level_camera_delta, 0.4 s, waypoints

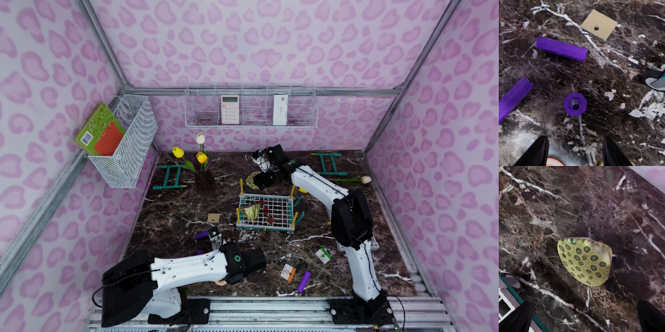R 52 766 566, -37 80 47, 75 -4 66, 89. L -112 802 254, -32 77 56, 87 0 49, 46. Camera 886, -1 77 63, 100 1 0

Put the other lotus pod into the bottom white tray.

R485523513501501499501 L500500500500500500499
